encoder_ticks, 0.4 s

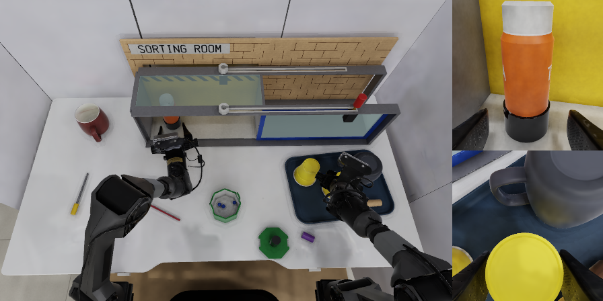R joints 13 81 -32 -60 31 94, 299 -341 70, 52 -34 -78, -54 -84 1, 52. L joints -33 125 -57 -49 -65 19, 482 167 64, 97 18 -16, 18 -98 1, 65. Camera 2 2 868, 45 -1 -89, 0 -100 1
2201,2965,1683,1360,2402,3117,52,1675,3471,1404,1491,1311,2264,65

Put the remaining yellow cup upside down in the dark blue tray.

2201,2965,1683,1360,2402,3117,72,1706,3492,1354,1512,1343,2279,66
